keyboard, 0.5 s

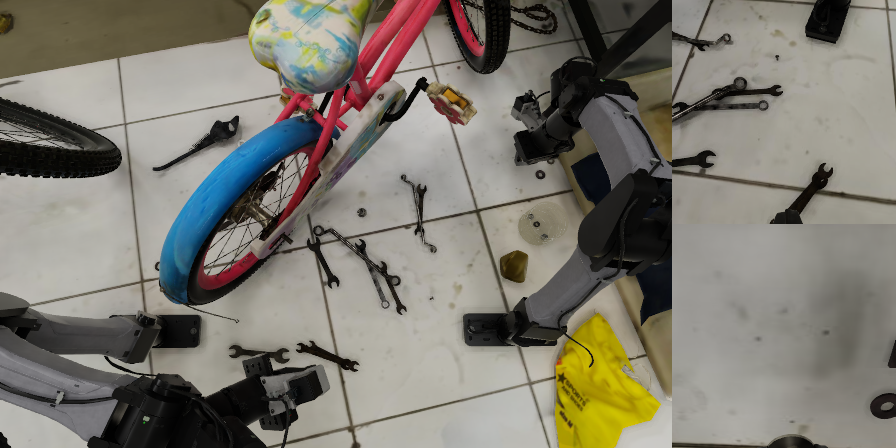R 436 802 329, 0 100 -5, 97 1 25, 21. L -37 631 -99, 73 63 27, 34 1 -94, 0. Camera 874, 1 98 21, 100 -1 0

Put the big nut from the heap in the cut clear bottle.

R> d14 r8 s50 q7 x10
